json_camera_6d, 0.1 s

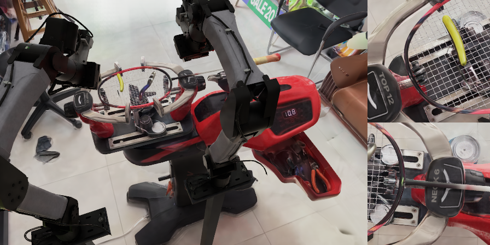R 15 -199 860, -18 20 96, 93 -29 24, 28. L -266 -123 812, 8 1 100, 99 10 -8, 50. Camera 1752, 0 -63 -77
{"right": {"position": [0.015, -0.199, 0.860], "rotation": [-0.324, -0.936, 0.137, 0.928, -0.287, 0.237], "gripper": 0.028}, "left": {"position": [-0.266, -0.123, 0.812], "rotation": [0.104, -0.995, 0.001, 0.991, 0.104, -0.083], "gripper": 0.050}}

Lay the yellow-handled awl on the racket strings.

{"right": {"position": [0.015, -0.199, 0.860], "rotation": [-0.325, -0.936, 0.138, 0.928, -0.287, 0.237], "gripper": 0.027}, "left": {"position": [-0.266, -0.122, 0.814], "rotation": [0.103, -0.995, 0.006, 0.991, 0.102, -0.084], "gripper": 0.050}}
